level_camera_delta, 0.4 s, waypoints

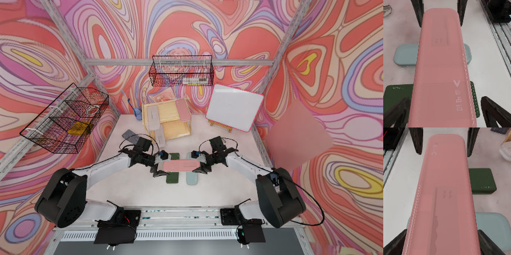R 15 687 285, -80 61 -2, -1 2 100, 67. L -132 689 282, 81 59 -3, -2 -2 -100, 88. Camera 795, 0 77 63, 100 0 0

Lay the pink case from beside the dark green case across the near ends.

R500500500500500500459 L500503506502499501499
